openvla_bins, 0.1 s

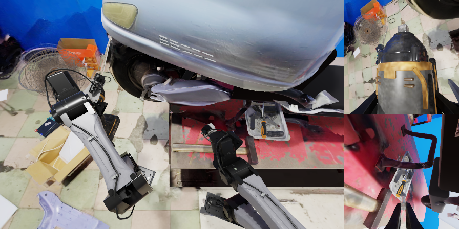R 249 84 692, 45 -42 79, 36 -72 -59, 8. L -305 -38 623, -27 -12 96, 87 39 29, 65. Camera 812, 0 -51 -86

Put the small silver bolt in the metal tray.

138 129 131 125 126 132 0 138 128 126 128 133 134 67
